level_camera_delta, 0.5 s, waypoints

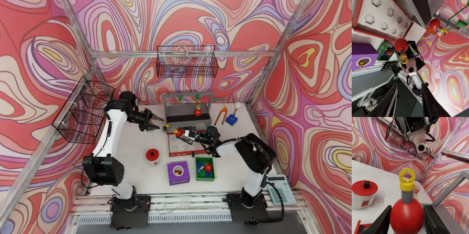R 15 695 462, -97 -4 25, 24 -48 85, 50. L -86 578 441, 83 55 11, 39 -70 60, 40. Camera 891, 0 77 64, 100 1 0

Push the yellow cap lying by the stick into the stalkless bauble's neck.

R508484530489553516498 L499500501501500500501
